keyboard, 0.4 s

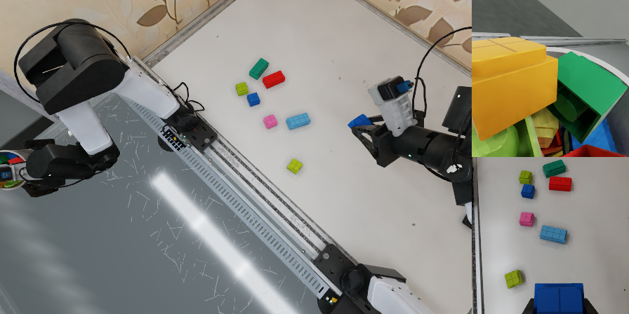R 258 487 211, -39 71 59, 84 1 54, 31. L -534 614 160, -97 23 6, -4 -40 92, 88. Camera 714, -1 96 29, 100 1 0

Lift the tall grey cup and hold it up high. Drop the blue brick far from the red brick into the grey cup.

R> d8 r34 w31 q5 x31 L> i24 q6 l2 x41
